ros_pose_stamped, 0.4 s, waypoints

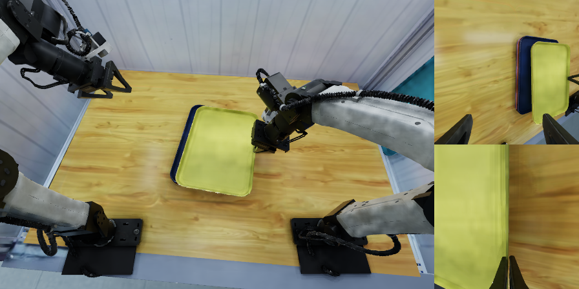R 222 -120 80, -2 30 -95, -20 -93 -29, 3. L 326 260 214, 18 -51 -84, -17 -86 48, 76. Camera -33 0 615, 45 0 -89, 0 -100 0
right_pose: {position: {x: 0.2217, y: -0.1199, z: 0.0801}, orientation: {x: -0.983, y: 0.099, z: 0.027, w: 0.151}}
right_gripper: {position: 0.0034}
left_pose: {position: {x: 0.3265, y: 0.2601, z: 0.2141}, orientation: {x: 0.958, y: -0.061, z: 0.108, w: 0.257}}
left_gripper: {position: 0.0759}

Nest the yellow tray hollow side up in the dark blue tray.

right_pose: {position: {x: 0.2391, y: -0.0985, z: 0.0787}, orientation: {x: -0.978, y: 0.107, z: -0.015, w: 0.178}}
right_gripper: {position: 0.0000}
left_pose: {position: {x: 0.3265, y: 0.2601, z: 0.2141}, orientation: {x: 0.958, y: -0.061, z: 0.109, w: 0.257}}
left_gripper: {position: 0.0764}
